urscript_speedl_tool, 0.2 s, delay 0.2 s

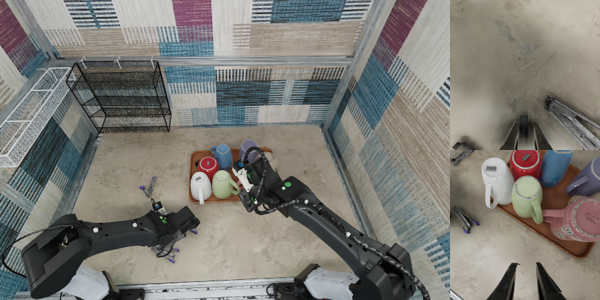R 59 707 392, -32 83 46, 82 -1 58, 24. L -211 869 325, -16 91 39, 89 -4 46, 17. Camera 883, -1 77 64, 100 2 0

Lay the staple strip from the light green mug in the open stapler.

speedl(in_tool([0.000, 0.000, 0.000, 0.00, 0.00, 0.00]), a=5) # right
rq_move(189) # right
speedl(in_tool([-0.004, 0.000, 0.002, -0.01, 0.02, 0.03]), a=5) # left
rq_move(222) # left
